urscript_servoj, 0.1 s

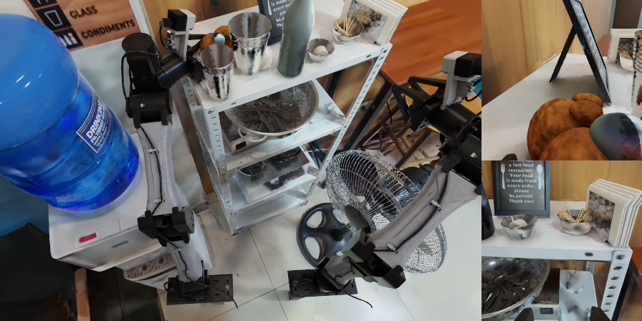R joints -48 88 126 -56 -72 -18, 315 -308 37, 91 41 -9, 41 -91 0, 42. L joints 5 109 139 -27 55 -2, 478 97 36, 65 -76 0, -76 -65 1, 67. Camera -83 47 458, 50 0 -87, -5 -100 -2
servoj([-0.8444, 1.5346, 2.1958, -0.9775, -1.2503, -0.3176]) # right
rq_move(139) # right
servoj([0.0890, 1.9076, 2.4210, -0.4795, 0.9564, -0.0376]) # left
rq_move(69) # left

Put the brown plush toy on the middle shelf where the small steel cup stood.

rq_move(138) # right
servoj([0.0819, 1.9073, 2.4435, -0.5057, 0.9419, -0.0220]) # left
rq_move(86) # left
